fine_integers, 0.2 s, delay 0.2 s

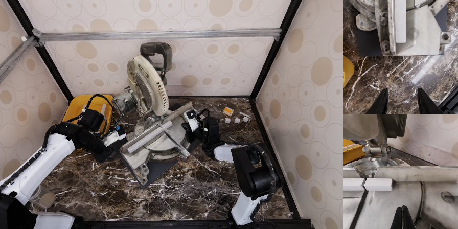R 430 -126 131, 72 60 -34, 63 -77 -1, 0. L 262 191 171, 20 -24 -95, -77 -63 0, 44. Camera -129 -65 882, 64 0 -77, -1 -100 -1
43016,-12579,13070,-21595,-7658,-15114,0,26193,19075,17122,26900,-12765,4318,4358

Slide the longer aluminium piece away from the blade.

44993,-11019,12269,-21602,-7633,-15078,0,26114,19092,17057,26886,-12755,4266,4371
